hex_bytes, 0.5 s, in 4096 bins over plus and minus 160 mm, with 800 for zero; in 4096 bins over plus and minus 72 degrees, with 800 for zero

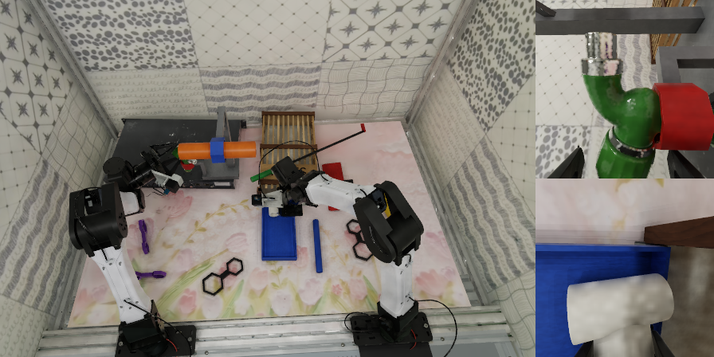R 34 896 512, -21 92 31, -4 -33 94, 42. L -300 773 631, 75 -3 66, 2 100 2, 65. Camera 928, -2 82 57, 100 2 0

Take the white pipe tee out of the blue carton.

7FE7DD7BB8107EC803FFF8017F77FE804800805468
